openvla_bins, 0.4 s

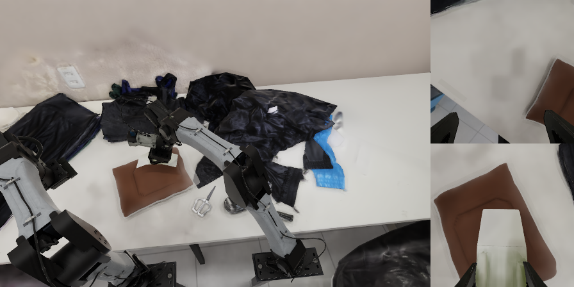R -215 45 812, -52 48 70, 2 -82 57, 47. L -477 125 690, -21 36 91, 69 -60 39, 89. Camera 837, -3 -57 -82

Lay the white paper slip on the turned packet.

112 146 152 129 120 119 99 128 128 128 128 128 128 248
